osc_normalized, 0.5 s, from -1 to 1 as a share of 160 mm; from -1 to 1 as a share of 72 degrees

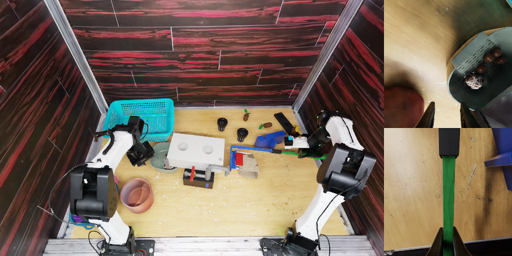R 348 -428 104, 0 17 -98, 99 -17 -3, 9. L 328 254 102, 11 -15 -98, 56 -81 19, 33. Camera -117 52 882, 63 0 -78, -1 -100 -1

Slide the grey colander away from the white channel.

[-0.418, -0.058, -0.045, 0.019, 0.008, -0.063, 1.00, 0.002, -0.018, -0.246, 0.009, 0.011, -0.020, 0.32]
